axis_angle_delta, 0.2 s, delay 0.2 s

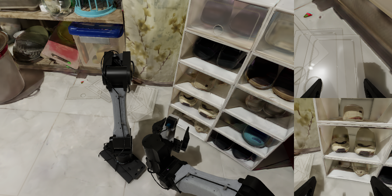R 182 193 178, 96 25 -9, 25 -97 2, 90. L 258 685 19, -3 72 -70, 100 2 -2, 69. Camera -196 5 786, 50 45 -74, 67 -74 0

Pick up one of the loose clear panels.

right position: 0.0 0.0 0.0; gripper: 9.0
left position: -0.2 -0.2 0.9; rotation: 0.07 -0.38 0.92 0.3; gripper: 6.4
